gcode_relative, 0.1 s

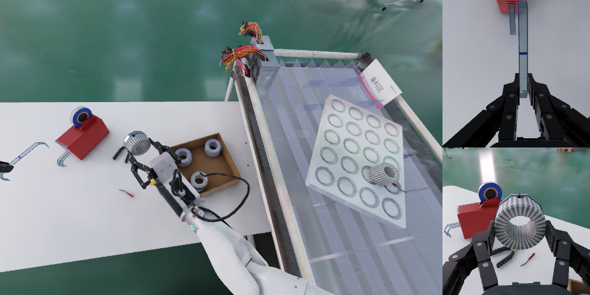R 426 126 194, 79 60 -16, 60 -80 0, 62. L 377 451 180, 21 -16 -96, -55 -84 2, 10. Camera 147 -4 717, 46 -18 -87, -9 -98 15

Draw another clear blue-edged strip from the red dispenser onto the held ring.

T1 G91 G1 X0.0 Y0.0 Z0.0 A0.0 B0.0 C0.0 S44.5
T2 G91 G1 X4.1 Y-13.0 Z5.7 A-0.1 B0.7 C-1.2 S4.2
